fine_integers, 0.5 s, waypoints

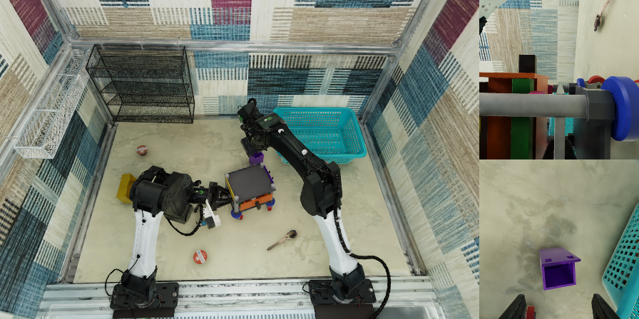R 483 -55 132, 42 0 -91, 42 -89 19, 56. L 299 28 78, -8 -100 0, -1 0 -100, 6. Camera -168 33 982, 57 -3 -82, -2 -100 1
48271,-5517,13162,28878,7054,6315,5559,29882,2781,7792,-738,-21783,21726,551

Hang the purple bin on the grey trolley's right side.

47567,-6261,11533,28809,7309,5444,5642,29871,2794,7793,-738,-21783,21726,0
